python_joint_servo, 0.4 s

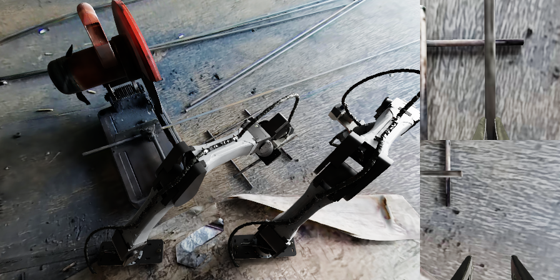R joints -52 120 109 -77 -26 -84, 308 -491 128, 36 24 -90, 53 -85 -2, 39. L joints -57 135 116 -45 1 1, 301 -266 61, 23 -38 -90, -86 -51 0, 10. Camera -101 -32 842, 52 -3 -86, -5 -100 0
right.servo_j([-0.915, 2.098, 1.905, -1.352, -0.447, -1.461])
right.gripper.move(0.039)
left.servo_j([-1.000, 2.353, 2.018, -0.784, 0.012, 0.023])
left.gripper.move(0.010)

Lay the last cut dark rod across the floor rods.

right.gripper.move(0.038)
left.servo_j([-1.004, 2.395, 1.965, -0.710, 0.008, 0.019])
left.gripper.move(0.000)
